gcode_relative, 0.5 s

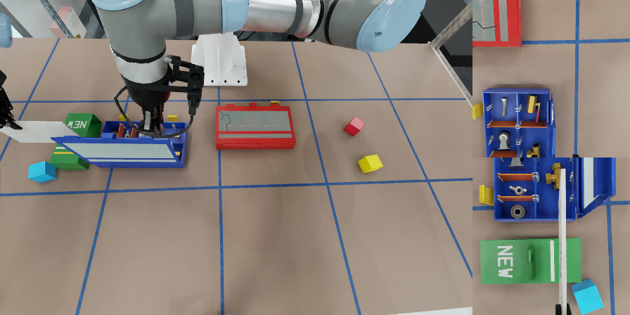R 463 -558 218, 0 0 -100, 100 -3 0, 5. L 523 -148 290, 0 -18 -98, 100 -4 1, 38. Camera 803 7 704, -41 7 -91, 5 100 5

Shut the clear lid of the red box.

T1 G91 G1 X0.0 Y0.0 Z0.0 A0.0 B0.0 C0.0 S0.0
T2 G91 G1 X-0.2 Y0.0 Z-3.0 A0.0 B0.0 C0.0 S38.0
